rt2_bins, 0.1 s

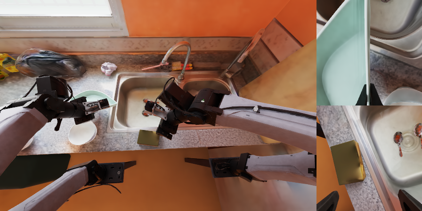R 190 26 289, 3 42 -91, 91 -38 -15, 91. L 268 348 273, 36 -8 -93, -90 -30 -33, 4. Camera 62 56 741, 44 -4 -90, -4 -100 2

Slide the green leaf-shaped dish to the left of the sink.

0 120 133 125 127 125 135 0 131 146 125 127 129 144 255
